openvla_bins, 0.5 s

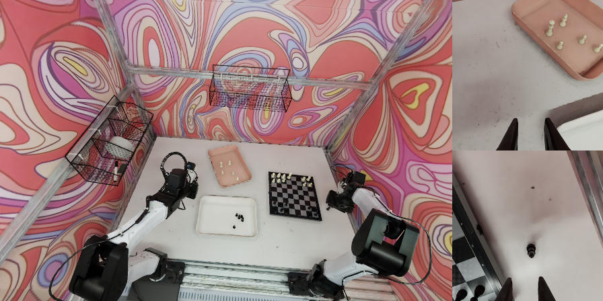R 502 258 867, 10 44 89, 87 39 -29, 22. L -152 153 852, 23 -10 97, 95 25 -19, 22. Camera 882, 3 -65 -76

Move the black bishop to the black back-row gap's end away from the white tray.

129 135 134 127 130 128 62 128 128 128 128 128 128 64
